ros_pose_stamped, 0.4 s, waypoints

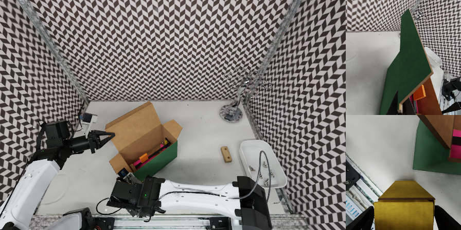R 103 83 134, 29 30 -91, 73 -68 0, 84. L 299 208 250, 47 -84 -26, -68 -54 50, 4. Camera -42 -53 797, 64 0 -77, 0 -100 -1
right_pose: {position: {x: 0.1026, y: 0.0829, z: 0.1336}, orientation: {x: -0.895, y: -0.392, z: -0.196, w: 0.084}}
right_gripper: {position: 0.0839}
left_pose: {position: {x: 0.2993, y: 0.2078, z: 0.2502}, orientation: {x: 0.770, y: -0.200, z: 0.422, w: 0.436}}
left_gripper: {position: 0.0037}

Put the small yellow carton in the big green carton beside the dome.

right_pose: {position: {x: 0.1027, y: 0.0837, z: 0.1338}, orientation: {x: -0.894, y: -0.392, z: -0.198, w: 0.085}}
right_gripper: {position: 0.0795}
left_pose: {position: {x: 0.2996, y: 0.2076, z: 0.2501}, orientation: {x: 0.769, y: -0.202, z: 0.420, w: 0.437}}
left_gripper: {position: 0.0000}
